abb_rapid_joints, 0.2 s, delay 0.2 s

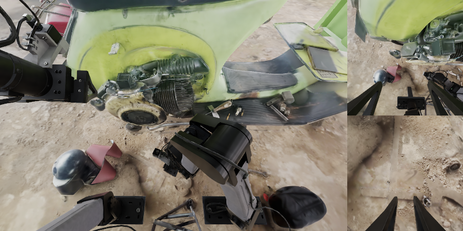R joints 47 126 28 34 -11 -17, 180 35 57, 15 44 -89, 91 -40 -5, 34. L joints 12 76 99 -84 6 11, 272 256 505, 48 1 -88, 0 -100 -1, 92. Camera 61 7 747, 51 -1 -86, 0 -100 1
T_ROB_R: MoveAbsJ [46.7,126.1,28.3,33.8,-10.9,-17.0], vmax, fine, tool0;
T_ROB_R: g_MoveTo 33.8;
T_ROB_L: MoveAbsJ [12.4,75.6,98.7,-83.9,5.7,10.8], vmax, fine, tool0;
T_ROB_L: g_MoveTo 92.0;

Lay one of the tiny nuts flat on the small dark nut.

T_ROB_R: MoveAbsJ [60.5,127.5,34.3,27.9,1.3,3.0], vmax, fine, tool0;
T_ROB_R: g_MoveTo 34.6;
